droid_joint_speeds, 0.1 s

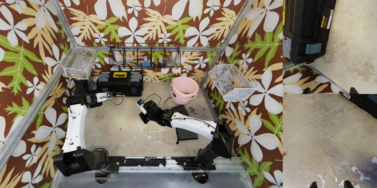R joints 55 94 70 -20 8 7, 279 61 174, 51 49 -70, 70 -72 1, 27. L joints 11 74 80 -56 15 86, 337 334 277, 64 -12 -76, -76 -21 -61, 45. Camera -116 65 882, 63 0 -78, 0 -100 0

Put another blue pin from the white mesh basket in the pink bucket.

[-0.23, -0.34, -0.09, -0.20, 0.00, -0.02, 0.70, 0.00, 0.00, 0.00, 0.00, 0.00, 0.00, 0.52]
